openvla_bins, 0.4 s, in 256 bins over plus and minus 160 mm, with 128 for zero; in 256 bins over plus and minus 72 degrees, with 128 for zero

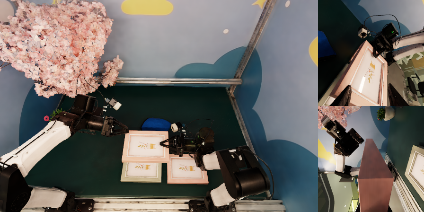R 17 170 756, -100 -1 0, -1 65 76, 18. L -143 98 725, 93 24 27, 26 6 -96, 57. Camera 868, 0 -64 -77

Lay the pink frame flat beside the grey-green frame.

128 128 128 128 128 128 0 151 122 134 148 128 150 152
